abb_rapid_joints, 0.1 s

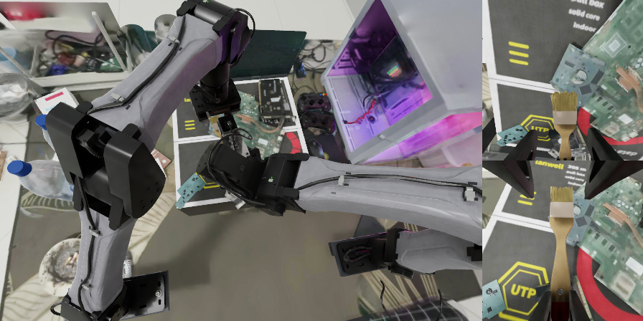R joints 61 106 68 -22 30 40, 277 26 70, 63 13 -77, 22 -98 2, 18. L joints -34 138 135 -89 1 -47, 378 51 95, -3 2 -100, 21 -98 -3, 51. Camera 91 65 565, 33 -12 -94, -15 -99 7
T_ROB_R: MoveAbsJ [60.8,105.8,67.6,-22.3,29.8,40.0], vmax, fine, tool0;
T_ROB_R: g_MoveTo 18.3;
T_ROB_L: MoveAbsJ [-34.4,138.4,135.5,-88.7,0.8,-46.7], vmax, fine, tool0;
T_ROB_L: g_MoveTo 50.6;

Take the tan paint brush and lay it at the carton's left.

T_ROB_R: g_MoveTo 12.3;
T_ROB_L: MoveAbsJ [-34.6,136.1,128.0,-82.2,0.8,-46.9], vmax, fine, tool0;
T_ROB_L: g_MoveTo 50.0;
